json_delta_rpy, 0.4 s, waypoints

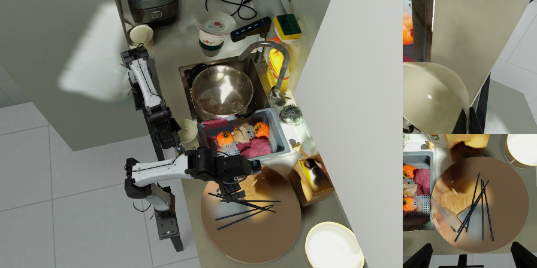R 273 -354 311, 47 -1 -88, -1 -100 1, 95. L 103 -11 77, 25 11 -96, -91 -30 -28, 5. Camera 80 -708 1440, 9 44 -89, 97 -23 -1

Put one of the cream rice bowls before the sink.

{"left": {"position": {"x": 2.6, "y": -14.1, "z": -24.5}, "rotation": {"roll": -0.3, "pitch": -3.1, "yaw": 1.3}, "grip": 0.00}}
